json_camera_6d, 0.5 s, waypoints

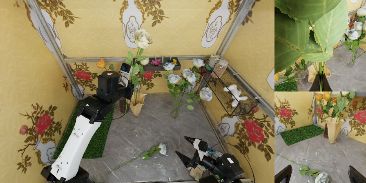R 229 272 595, -75 -39 54, 66 -54 52, 93. L -35 -43 586, 41 -40 82, 89 37 -26, 4. Camera 877, 0 -70 -72
{"right": {"position": [0.229, 0.272, 0.595], "rotation": [-0.090, -0.748, -0.658, 0.660, -0.539, 0.523], "gripper": 0.093}, "left": {"position": [-0.035, -0.043, 0.586], "rotation": [0.201, -0.837, -0.509, 0.890, 0.372, -0.262], "gripper": 0.004}}

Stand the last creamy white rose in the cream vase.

{"right": {"position": [0.229, 0.272, 0.595], "rotation": [-0.090, -0.747, -0.659, 0.660, -0.540, 0.522], "gripper": 0.094}, "left": {"position": [-0.029, -0.168, 0.576], "rotation": [-0.003, -0.592, -0.806, 0.917, 0.320, -0.238], "gripper": 0.000}}
